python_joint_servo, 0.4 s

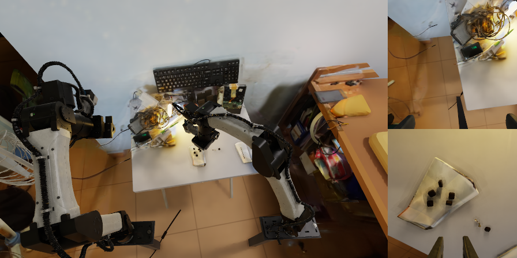R joints 43 130 114 -73 0 -5, 326 -6 67, 1 1 -100, 75 -66 0, 21. L joints 13 77 98 -84 7 11, 275 355 301, 47 -1 -88, 1 -100 2, 94. Camera -106 37 848, 56 0 -83, -3 -100 -2
right.servo_j([0.750, 2.266, 1.994, -1.282, 0.000, -0.094])
right.gripper.move(0.021)
left.servo_j([0.234, 1.346, 1.706, -1.463, 0.122, 0.196])
left.gripper.move(0.094)

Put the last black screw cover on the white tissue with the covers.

right.servo_j([0.628, 2.183, 1.830, -1.230, 0.001, -0.294])
right.gripper.move(0.026)
